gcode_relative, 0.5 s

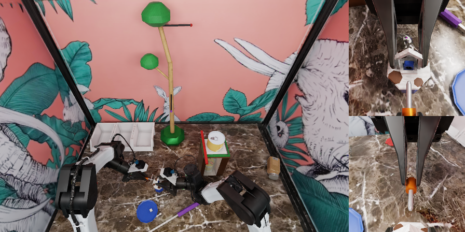R 310 102 77, 17 96 -23, 98 -17 1, 29. L 324 170 89, -15 -78 -61, -98 20 0, 11. Camera -48 15 882, 70 1 -71, 0 -100 -1

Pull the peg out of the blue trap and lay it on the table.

T1 G91 G1 X0.0 Y0.0 Z0.0 A0.0 B0.0 C0.0 S0.0
T2 G91 G1 X-0.3 Y0.2 Z0.0 A0.0 B0.0 C0.0 S0.0
